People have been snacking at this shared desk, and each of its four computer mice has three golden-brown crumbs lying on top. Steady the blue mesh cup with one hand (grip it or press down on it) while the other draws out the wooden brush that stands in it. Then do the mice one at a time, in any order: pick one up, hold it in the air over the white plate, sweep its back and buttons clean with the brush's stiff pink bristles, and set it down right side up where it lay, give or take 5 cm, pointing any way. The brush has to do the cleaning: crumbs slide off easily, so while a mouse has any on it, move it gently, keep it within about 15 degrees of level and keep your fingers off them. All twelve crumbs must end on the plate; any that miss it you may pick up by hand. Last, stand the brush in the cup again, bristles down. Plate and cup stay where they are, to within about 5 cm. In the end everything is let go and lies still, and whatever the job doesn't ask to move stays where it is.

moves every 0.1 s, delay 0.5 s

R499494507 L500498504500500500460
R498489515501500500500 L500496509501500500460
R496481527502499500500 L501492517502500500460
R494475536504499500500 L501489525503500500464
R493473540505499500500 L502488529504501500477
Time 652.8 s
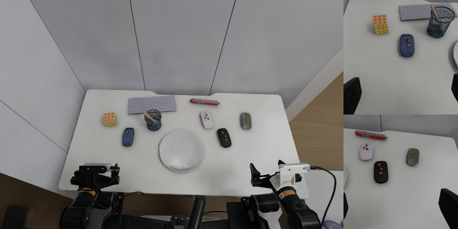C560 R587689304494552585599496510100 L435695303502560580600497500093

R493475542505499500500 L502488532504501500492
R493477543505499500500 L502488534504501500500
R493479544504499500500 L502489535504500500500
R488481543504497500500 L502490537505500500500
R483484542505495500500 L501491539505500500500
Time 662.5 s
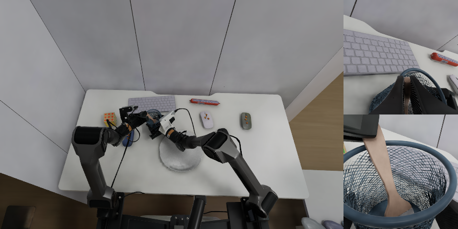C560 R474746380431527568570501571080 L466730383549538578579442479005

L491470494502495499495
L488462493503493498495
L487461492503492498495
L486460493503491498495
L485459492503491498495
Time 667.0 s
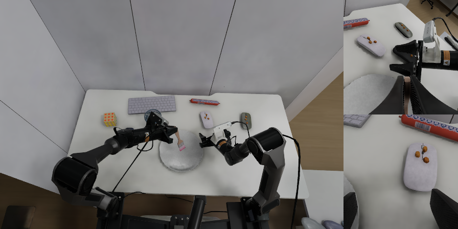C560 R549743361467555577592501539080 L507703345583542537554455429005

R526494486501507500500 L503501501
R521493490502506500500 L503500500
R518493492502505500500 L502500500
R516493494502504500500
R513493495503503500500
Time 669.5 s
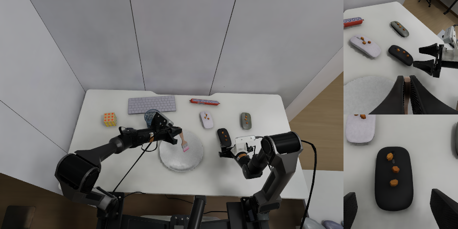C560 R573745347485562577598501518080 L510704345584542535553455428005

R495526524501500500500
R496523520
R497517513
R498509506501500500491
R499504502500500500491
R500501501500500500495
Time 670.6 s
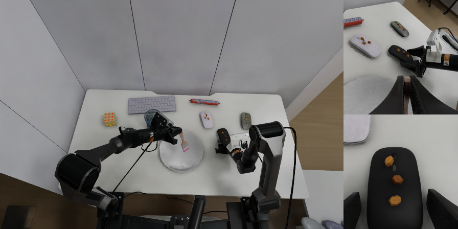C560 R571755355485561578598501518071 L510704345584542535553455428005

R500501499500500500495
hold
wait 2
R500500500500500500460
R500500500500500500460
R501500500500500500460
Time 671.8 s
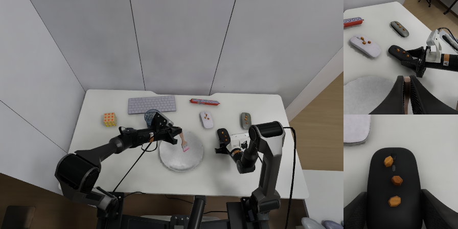C560 R571755355485561578598501518055 L510704345584542535553455428005

R496468498499498500490
R490471493499494499490
R482478489498490499490
R470489483499484499490
R462494480499480499490
R471497485500485499490
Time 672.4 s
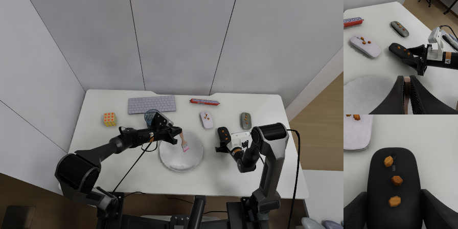C560 R571749356485560579598501518055 L510704345584542535553455428005

R470497484500484499490
R467498482500482499490
R470498483500484499490
R468498480500482499490
R466498478500481499490
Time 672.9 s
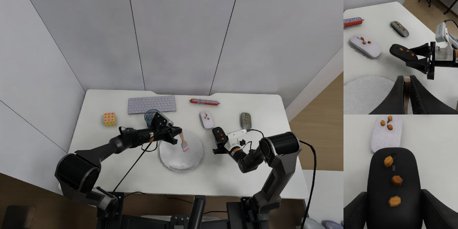C560 R561744351471562573593501536055 L510704345584542535553455428005

R471498481500483499490
R469498479501482499490
R466497477501481499490
R471497481501484500490
R472498481501484500490
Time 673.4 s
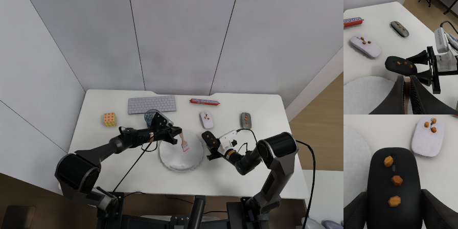C560 R548744344454562564582502557055 L510704345584542535553455428005

R473498482501484500490
R473499482501484499490
R480500487501489499490
R484501489500491499490
R487502490500492499490
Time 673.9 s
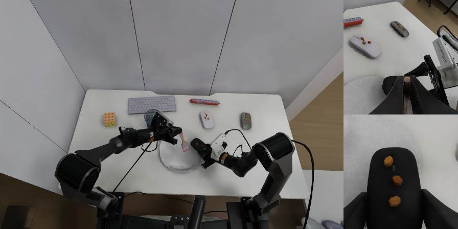C560 R536744336441562552567502574055 L510704345584542535553455428005

R487502490500492499490
R489502491500493499490
R490501492500493499490
R492501494500494499490
R492501494500495499490
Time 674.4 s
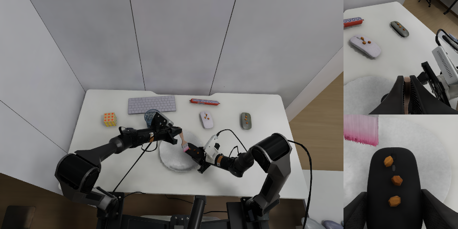C560 R529744332434561545557501582055 L510704345584542535553455428005

R492502494500495499490
R492501494500496499490
R495501496499497499490
R497501498
R498501499
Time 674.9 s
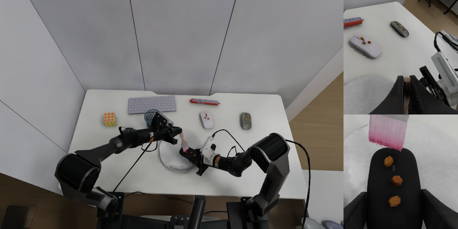C560 R525744329431561539550500587055 L510704345584542535553455428005

hold
hold
hold
hold
hold
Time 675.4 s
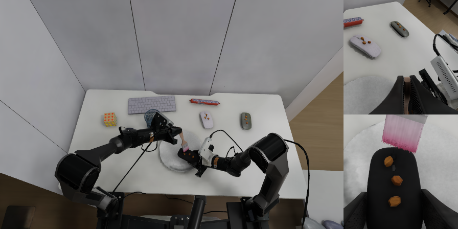C560 R524744327430562537547501588055 L510704345584542535553455428005

hold
L497502494500501499495
L493505489500501498495
L490514484500502497495
L489522482499502497495
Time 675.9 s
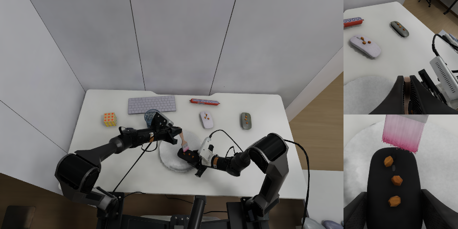C560 R524745328431562536547501588055 L510704345584542535553455428005

L492520489
L495519495
L497512506501500500495
L498507513502500501495
L493505518501500500495
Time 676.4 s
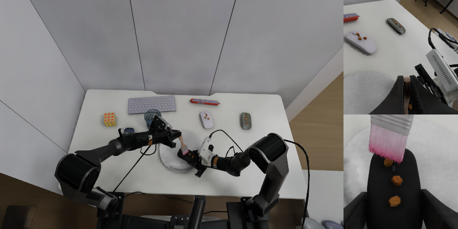C560 R524745327431562536547501588055 L508708340586539532549453426005

L489505521500499500495
L486507520
L486508518
L486500515
L486492512501501500495
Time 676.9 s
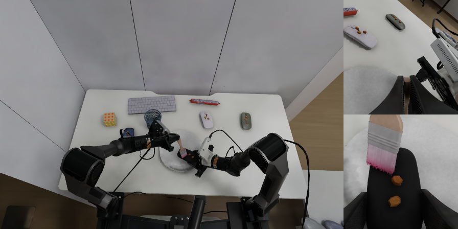C560 R524745327431562536547501588055 L508712342586539532548453426005

L495488502
L503486493500501501495
L516488483
L526492476
L526497476
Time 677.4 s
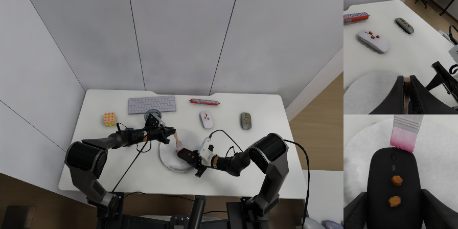C560 R524745327431562536547501588055 L503713350586539533549453426005

L526498476
L526497477499497502495
L524497479
L518505484499498501495
L514512488
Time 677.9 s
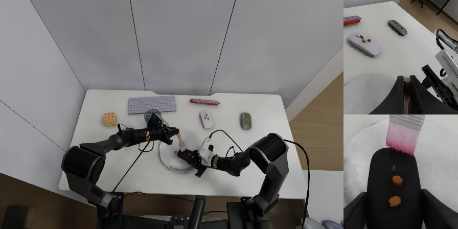C560 R524745327431562536547501588055 L511708343587538531547453425005

L507519493
L502523496
L491517503
L484508507499499500495
L481501514
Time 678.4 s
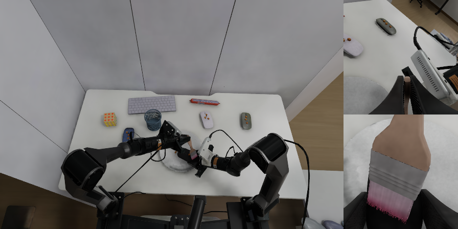C560 R524745327431562536547501588055 L521708336587538532548453426005

L481500518
L481501518
L481501518
L481503517
L481505517
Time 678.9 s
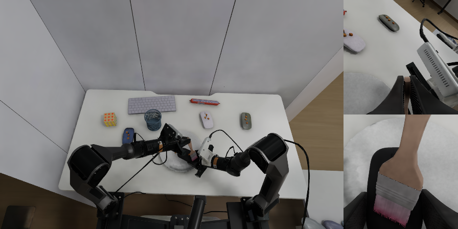C560 R524745327431562536547501588055 L518712339586539533549453427005

L481507518
L482508518
L483506518500502501496
L483503517
L487486512500501502496
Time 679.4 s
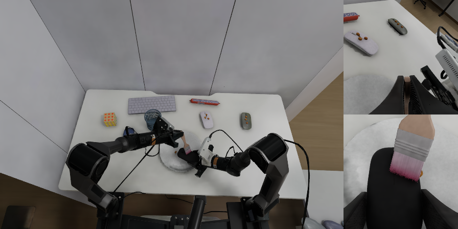C560 R524745327431562536547501588055 L511712346586538533549453427005

L491471506
L496466501
L498468498
L497482499
L497492500
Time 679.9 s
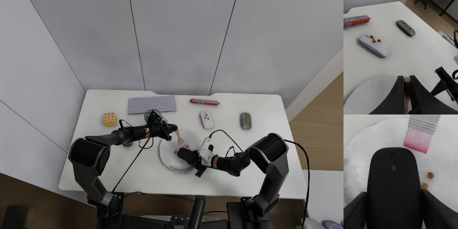C560 R524745327431562536547501588055 L505713354586539533549453427005

L497498501
L497499501
L497499501
L498499501
L498499501
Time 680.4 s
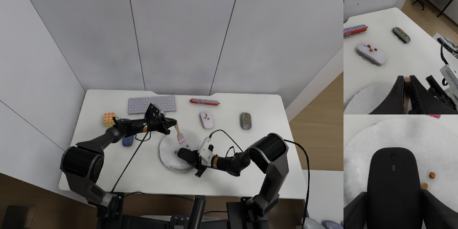C560 R524745327431562536547501588055 L505702354587538532548452427005

hold
hold
hold
hold
R508497507501504501490
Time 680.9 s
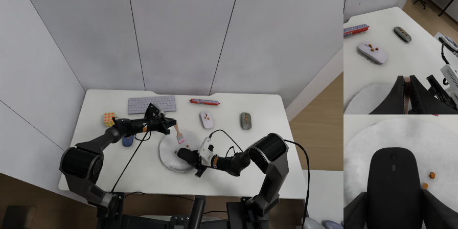C560 R524745327431562536547501588055 L504702355586539533549453427005

R516495513502509501490
R527495521502516501490
R537498525501520500490
R532501521500517500490
R533502521500518500490 L501500499
R536502522500519499490 L502500497500499500495
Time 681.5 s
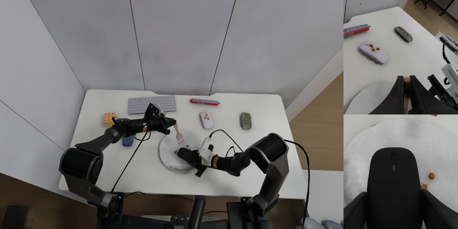C560 R524744329430561538548500588055 L504702355586539533549453427005

R533502518499517499490 L502500497
R536504518499518499490 L504502493500497500496
R539506518498519499490 L505504490499496500495
R534506515498517499490 L505505491499496500496
R537507515498519499490 L506505489499494500495
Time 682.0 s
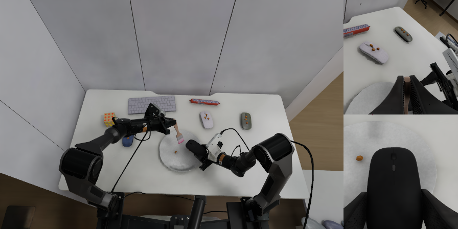C560 R536742338440559554567500574055 L504702354586540533549454426005

R541508515497520500490 L508505485499493500496
R537508512497518500490 L507505486499494500495
R537507514497518500490 L506505488499494500495
R539506517498520500490 L505505490499494500495
R535505516499518500490 L504505491499495500495
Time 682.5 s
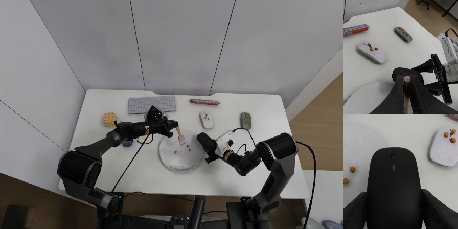C560 R548742345454559566582500557055 L507702351584540536552454428005

R537507516499519500490 L502505493499496500495
R540509515499520500490 L501505494499497500495
R534522511498517500490 L500504496
R525534508498512500490 L499504498
R514534503499507500490 L499503499
